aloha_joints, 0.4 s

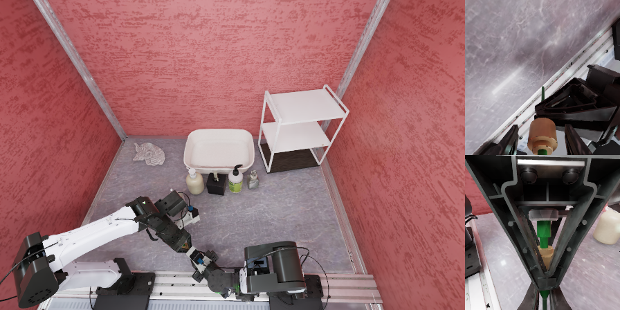R joints 94 107 21 75 42 4, 91 70 101, 62 77 -14, 78 -62 7, 10. L joints -48 73 52 -59 26 -15, 101 86 125, -23 -40 -89, -51 -73 46, 47. Camera -110 -89 898, 64 1 -77, 1 -100 0
[-0.833, 1.274, 0.904, -1.038, 0.449, -0.265, 0.52, 1.633, 1.862, 0.363, 1.308, 0.728, 0.062, 0.11]

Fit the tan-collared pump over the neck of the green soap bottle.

[-0.827, 1.274, 0.904, -1.042, 0.463, -0.260, 0.22, 1.633, 1.862, 0.363, 1.308, 0.727, 0.062, 0.05]
